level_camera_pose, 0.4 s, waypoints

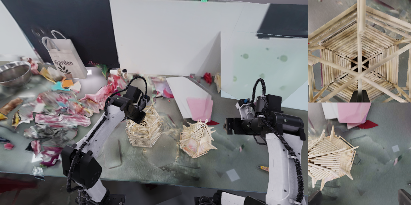R 382 548 320, 2 88 47, 100 -1 -3, 94. L -64 640 427, 26 91 34, 80 -1 -60, 5. Camera 849, 2 77 64, 100 -2 0
R596637330502588547600499497094 L484660357526591534580499440005

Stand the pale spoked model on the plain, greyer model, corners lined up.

L484660356526591533580499441032
